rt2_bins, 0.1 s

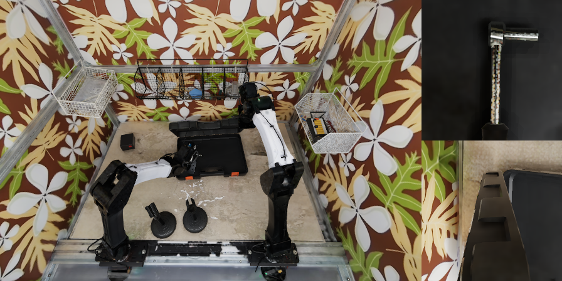R 494 -207 274, 53 2 -85, -85 -7 -53, 36. L 400 53 43, 54 -18 -82, -30 -95 1, 40. Camera -101 -70 889, 62 2 -79, 1 -100 -2

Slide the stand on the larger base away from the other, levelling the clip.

0 128 128 128 128 128 128 255 128 128 127 128 128 128 140
